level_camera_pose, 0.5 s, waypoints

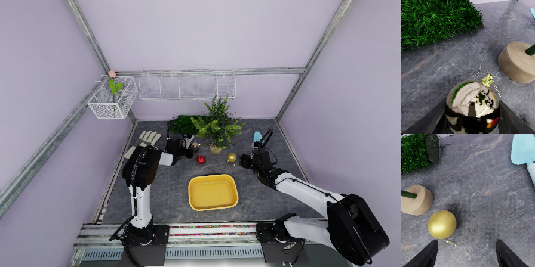R 257 701 400, -11 65 75, 96 25 -9, 66. L -43 763 513, 66 48 58, 73 -20 -66, 55. Camera 791, 0 77 64, 100 0 0
R564675350489565575596525491066 L489691378566548558573480434055

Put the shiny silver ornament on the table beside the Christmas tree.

R577678358488567573597522495054 L491691379569544558570481431080
